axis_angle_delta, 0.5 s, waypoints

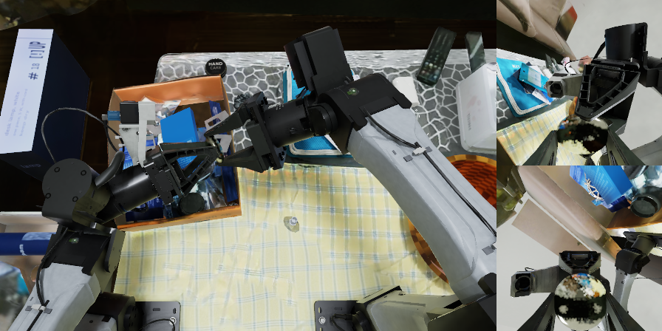R 256 42 252, -14 90 -40, -70 -38 -61, 47. L 251 58 249, 47 -88 0, -52 -28 80, 47. Camera 52 -2 719, 35 0 -94, -1 -100 0

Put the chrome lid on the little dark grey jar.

right position: -0.1 0.0 0.1; rotation: 0.98 -0.16 0.06 0.4; gripper: 6.8
left position: 0.0 0.0 0.1; rotation: -0.01 -1.00 -0.01 0.5; gripper: 4.0
